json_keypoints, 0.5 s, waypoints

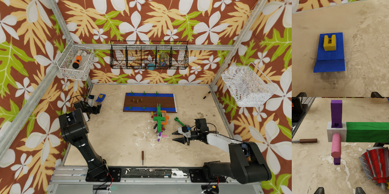R 199 -120 95, 4 96 -29, 100 -4 2, 34. L 476 457 53, 86 -15 -48, -21 -97 -8, 71. Camera -109 64 874, 63 0 -78, 0 -100 1
{"right": {"points": [193.9, -234.5, 130.3, 171.9, -118.7, 94.9, 226.1, -120.8, 95.8]}, "left": {"points": [372.1, 474.8, 111.0, 466.1, 412.3, 49.8, 485.4, 501.4, 56.7]}}

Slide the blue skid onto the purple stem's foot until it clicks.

{"right": {"points": [191.2, -235.5, 131.0, 167.7, -119.0, 99.0, 222.1, -120.7, 99.3]}, "left": {"points": [393.3, 489.6, 94.7, 491.9, 423.6, 45.2, 509.5, 514.2, 45.5]}}
